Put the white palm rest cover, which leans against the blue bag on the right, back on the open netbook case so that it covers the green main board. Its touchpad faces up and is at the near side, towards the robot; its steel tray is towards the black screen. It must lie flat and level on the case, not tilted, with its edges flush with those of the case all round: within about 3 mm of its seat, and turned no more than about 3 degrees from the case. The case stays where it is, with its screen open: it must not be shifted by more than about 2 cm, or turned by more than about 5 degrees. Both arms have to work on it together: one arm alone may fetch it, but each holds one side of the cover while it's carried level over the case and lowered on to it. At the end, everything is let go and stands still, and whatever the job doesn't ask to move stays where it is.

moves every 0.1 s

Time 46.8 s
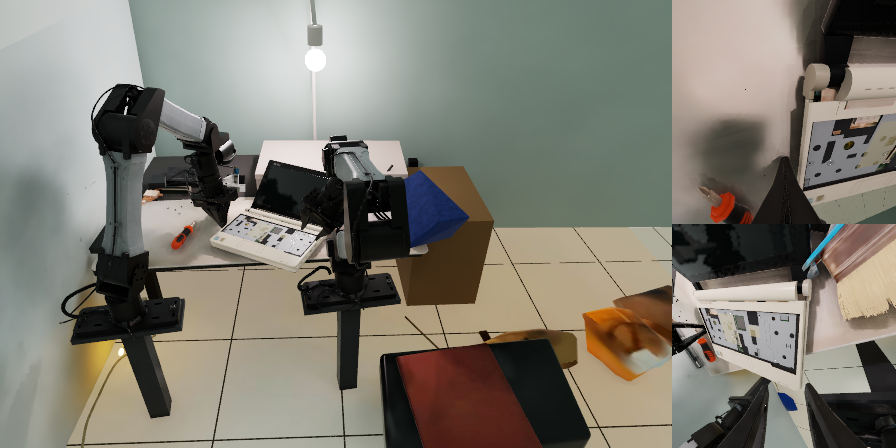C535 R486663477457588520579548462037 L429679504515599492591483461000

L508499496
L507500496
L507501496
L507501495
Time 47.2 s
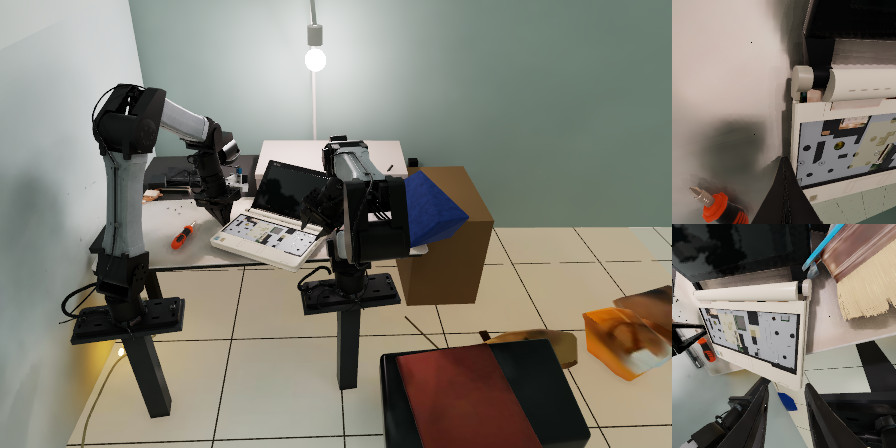C535 R486663477457588520579548462037 L431679503515599492591483461000

L505501496
L504501496
L503502496
L503501497
L504501497
L504501497
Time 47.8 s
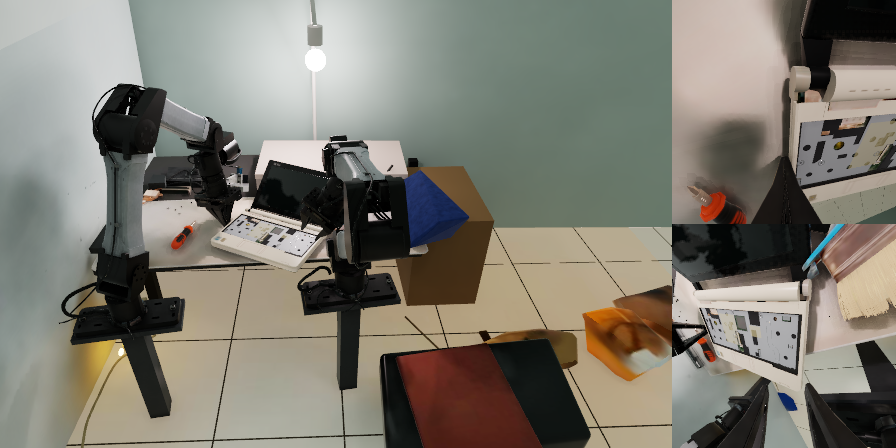C535 R486663477457588520579548462037 L432679503515599492591484462000

L503501497
L503501497
L503501497
L503501497
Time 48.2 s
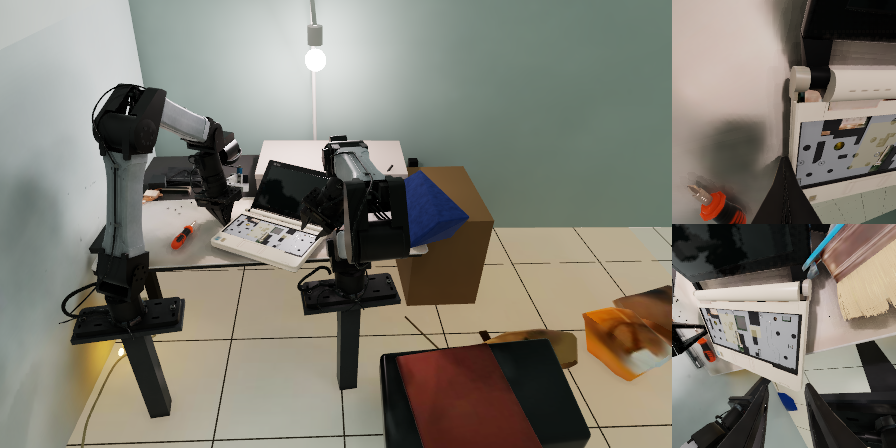C535 R486663477457588520579548462037 L432679503514599493591484462000

L503502497
L503501497
L503501497
L498501499
L494502501
L490501503
L487500505
L485495505
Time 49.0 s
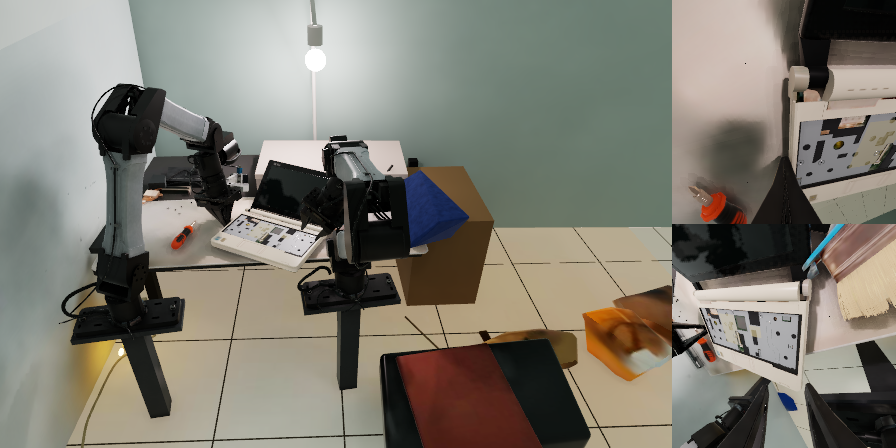C535 R486663477457588520579548462037 L432679503515599492591483461000

L484490506
L482479507
L482470510
L482465511502499502500
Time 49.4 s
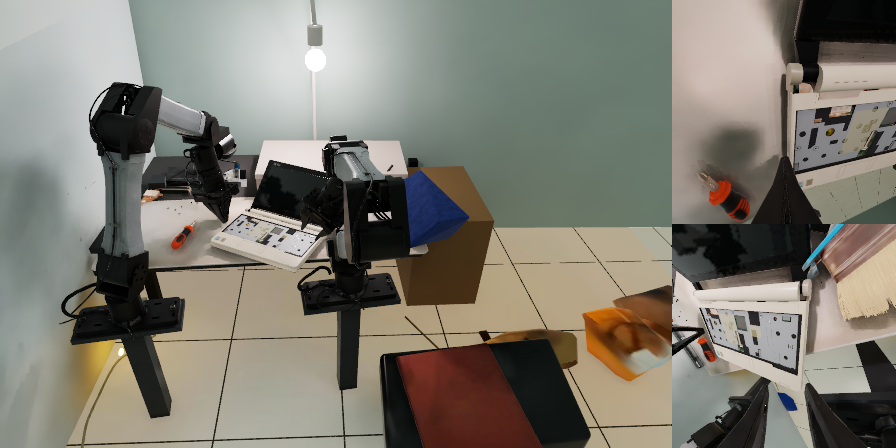C535 R486663477457588520579548462037 L431674503518598490590480461000

L481465509502499503500
L482476506501499504500
L482487504500499504500
L483495504500499504500
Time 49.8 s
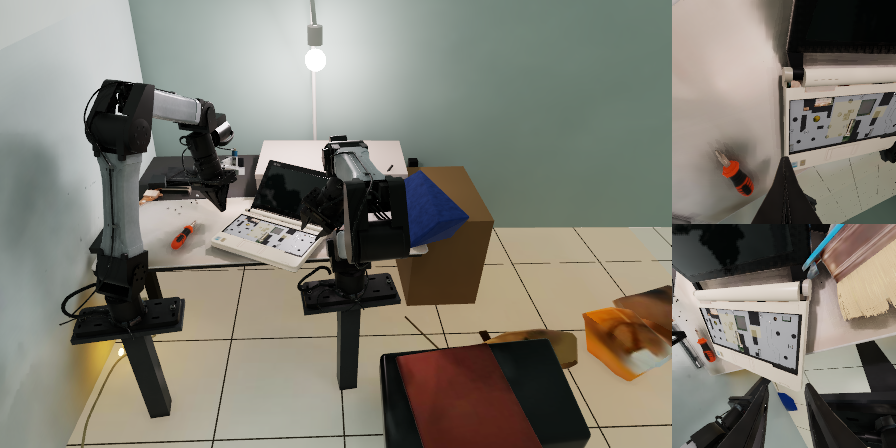C535 R486663477457588520579548462037 L430667504519598491590479461000

L483497506501499504500
L484497508502499504500
L484497509502499504500
L486498508502499504500
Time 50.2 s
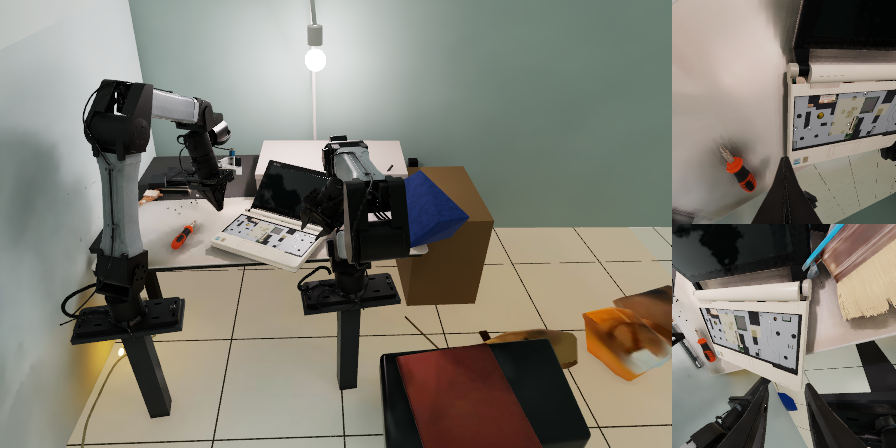C535 R486663477457588520579548462037 L428666504518598491590480462000

L491499506502500503500
L495501503
L497501501
L498501501
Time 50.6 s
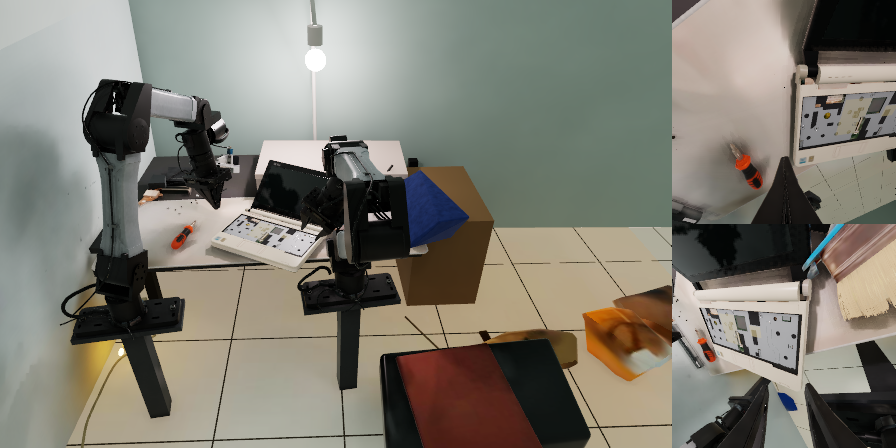C535 R486663477457588520579548462037 L427666505516598492590482461000

hold
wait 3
L501501500500500500538
L501501500500500500538
L501501500500500500522
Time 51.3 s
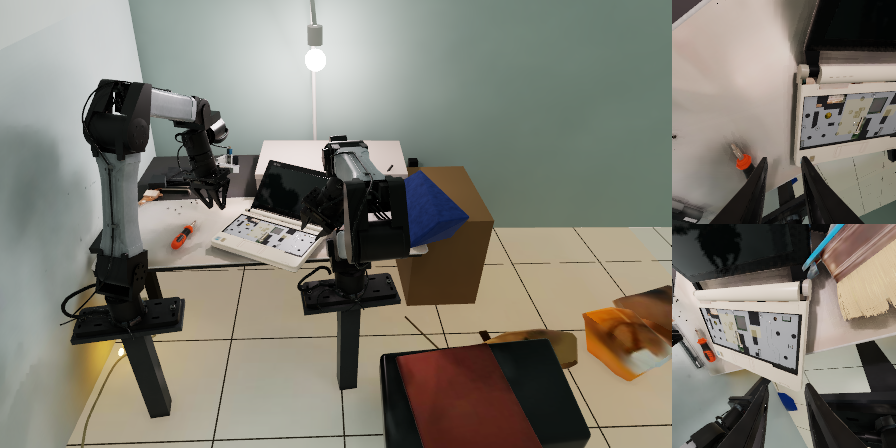C535 R486663477457588520579548462037 L426666505516598492590482461037

hold
hold
hold
hold
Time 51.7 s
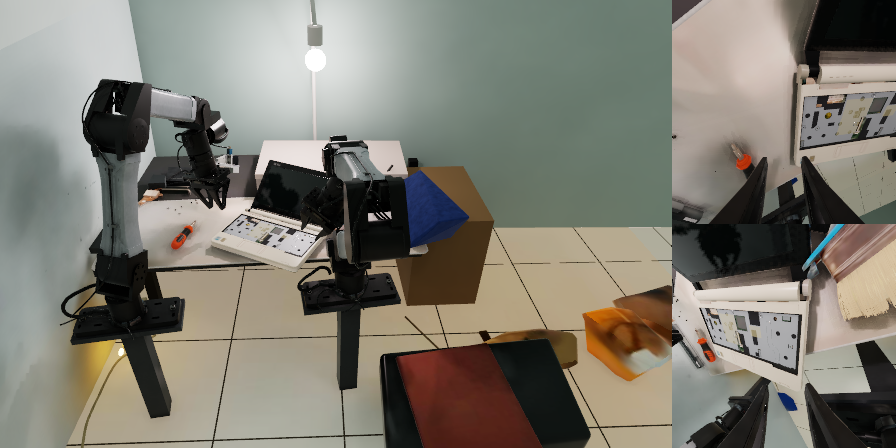C535 R486663477457588520579548462037 L426666505516598492590482461037

hold
hold
hold
hold
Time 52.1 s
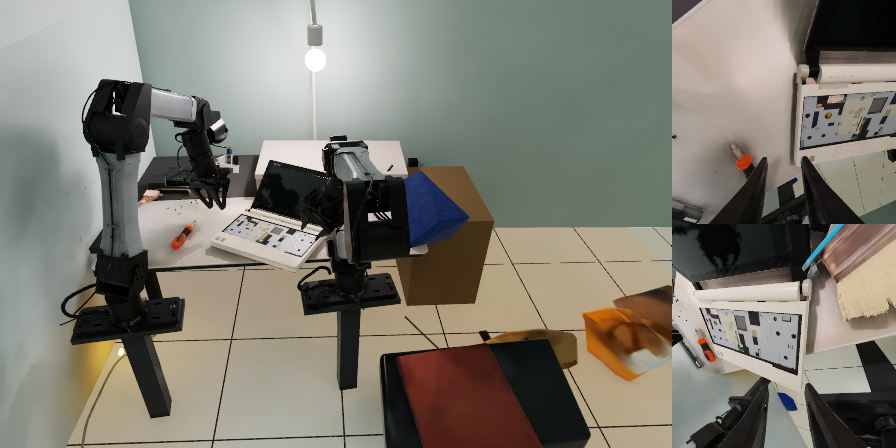C535 R486663477457588520579548462037 L426666505516598492590482461037

hold
hold
hold
hold
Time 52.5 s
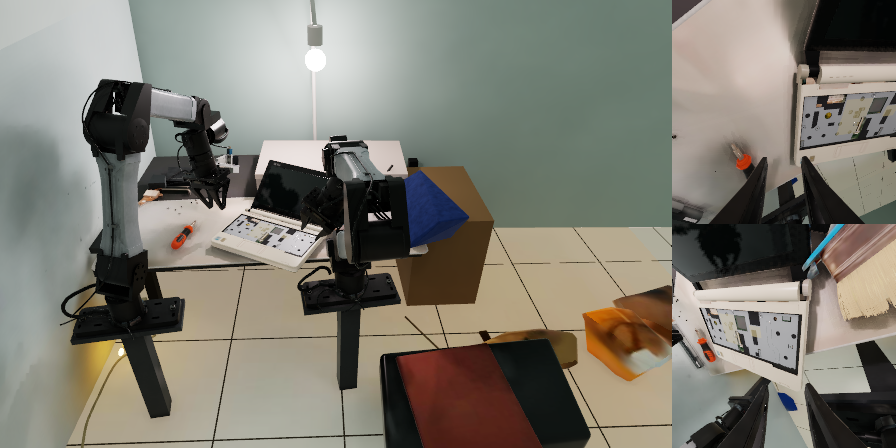C535 R486663477457588520579548462037 L426666505516598492590482461037

done
